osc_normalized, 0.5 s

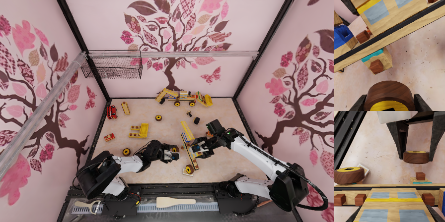R 182 -105 148, -2 65 -76, 93 30 23, 63. L 212 7 90, 36 -82 -45, -79 -1 -61, 51. Camera -123 63 887, 63 -1 -77, -2 -100 0

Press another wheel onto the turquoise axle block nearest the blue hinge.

[0.000, 0.000, 0.000, 0.000, 0.000, 0.000, -0.07, -0.005, -0.008, -0.002, -0.003, -0.009, -0.002, 0.19]
